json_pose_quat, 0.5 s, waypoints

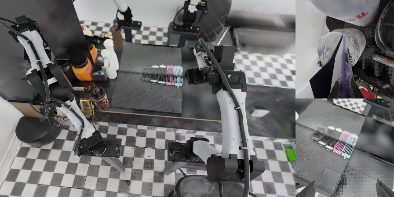R 290 -196 284, 69 20 -70, 35 -93 8, 79. L 333 543 215, 7 44 -90, 32 -86 -39, 15. Camera -166 -7 831, 49 1 -87, 6 -100 2
{"right": {"position": [0.290, -0.196, 0.284], "rotation": [0.032, -0.904, -0.178, -0.387], "gripper": 0.079}, "left": {"position": [0.333, 0.543, 0.215], "rotation": [0.216, -0.963, -0.149, -0.069], "gripper": 0.015}}

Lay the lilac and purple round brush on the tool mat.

{"right": {"position": [0.291, -0.146, 0.272], "rotation": [0.065, -0.845, -0.287, -0.447], "gripper": 0.077}, "left": {"position": [0.313, 0.524, 0.286], "rotation": [0.240, -0.951, -0.160, -0.111], "gripper": 0.000}}
